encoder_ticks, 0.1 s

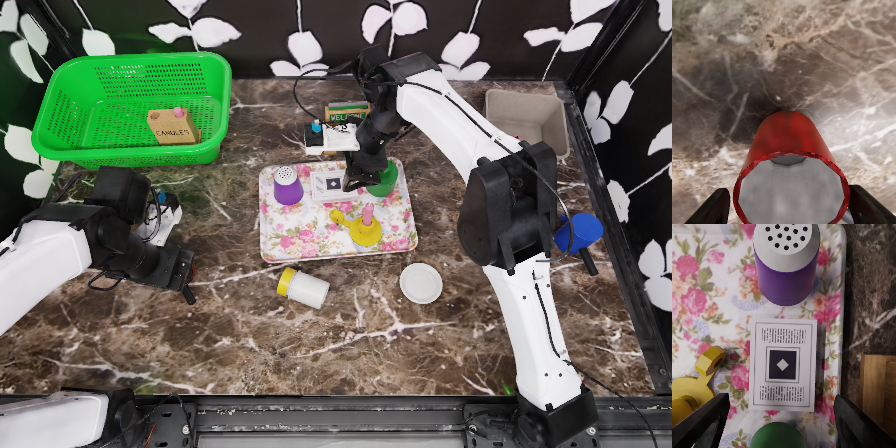R joints 25 144 132 -70 -24 -70, 444 -28 69, -5 42 -91, 99 11 -1, 75. L joints -7 78 43 -46 1 7, 242 283 55, 14 -3 -99, -19 -98 0, 80. Camera -3 -2 719, 45 -1 -89, 0 -100 1
2331,3684,3550,1247,1778,1246,75,1964,2937,2541,1530,2054,2127,80

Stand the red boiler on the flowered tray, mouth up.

2332,3684,3544,1253,1780,1252,74,1958,2957,2523,1602,2056,2122,81
